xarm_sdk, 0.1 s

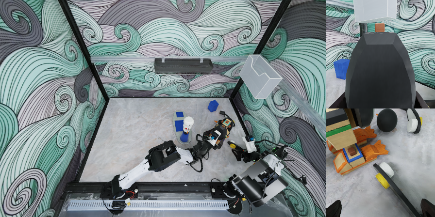R 212 -420 84, 74 19 -65, 24 -97 -1, 98. L 285 -284 137, 67 -73 14, -73 -68 0, 78. Camera -138 68 869, 66 -1 -75, 0 -100 0
right.set_servo_cartesian([212.3, -419.6, 83.8, -179.5, -49.8, 13.7])
right.set_gripper_position(849)
left.set_servo_cartesian([285.2, -284.0, 136.5, 1.3, -82.2, 131.5])
left.set_gripper_position(675)

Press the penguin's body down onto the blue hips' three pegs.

right.set_servo_cartesian([212.4, -419.7, 83.9, -179.5, -49.8, 13.7])
right.set_gripper_position(850)
left.set_servo_cartesian([286.7, -282.8, 123.9, -0.7, -81.9, 133.6])
left.set_gripper_position(317)
